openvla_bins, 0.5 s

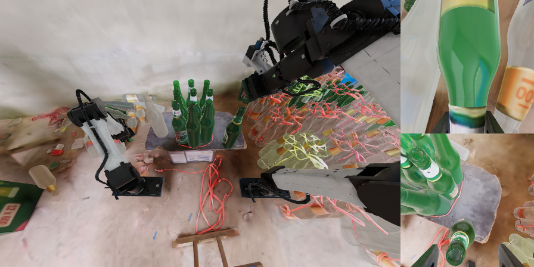R 166 -135 393, -25 7 97, 91 -33 26, 61. L -570 18 877, -45 10 89, 69 -59 41, 36. Camera 784, 0 -56 -83

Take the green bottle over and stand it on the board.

128 128 128 128 128 128 168 140 136 117 121 135 128 0
